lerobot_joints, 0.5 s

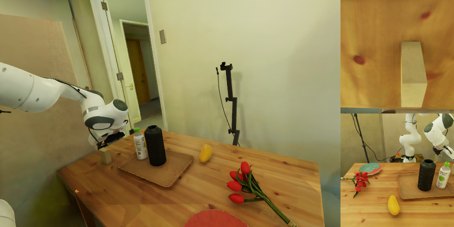R joints -6 -10 21 -133 58 122 116, 467 276 142, 0 71 -70, -100 0 0, 60. Camera 79 -544 502, 75 60 -28, 59 -80 -13
{"j1.pos": -5.7, "j2.pos": -10.2, "j3.pos": 20.8, "j4.pos": -133.4, "j5.pos": 57.8, "j6.pos": 122.1, "j7.pos": 116.1, "grip.pos": 76}

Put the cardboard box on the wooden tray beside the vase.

{"j1.pos": -3.1, "j2.pos": -2.1, "j3.pos": 23.3, "j4.pos": -133.7, "j5.pos": 61.7, "j6.pos": 131.1, "j7.pos": 111.5, "grip.pos": 75}
